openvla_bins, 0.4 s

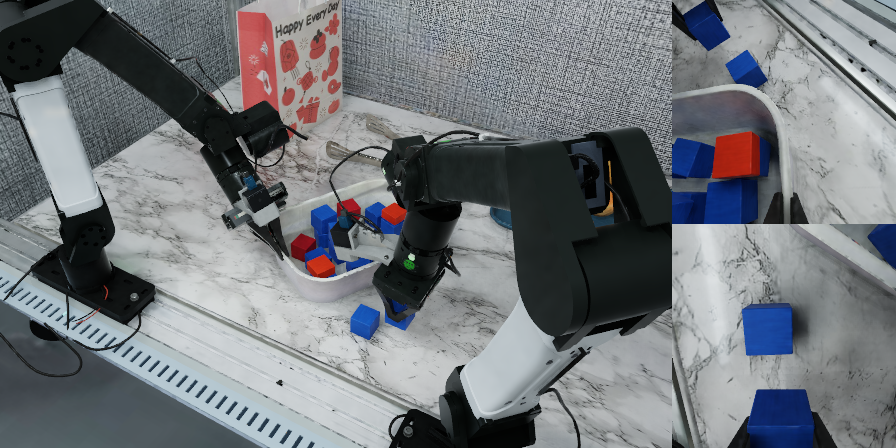R 85 108 788, -14 69 71, 53 -56 64, 30. L -81 42 878, 52 85 -4, -84 50 -20, 6. Camera 658, 0 -77 -64

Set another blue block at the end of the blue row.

128 128 128 129 127 128 39 128 128 128 128 128 128 2
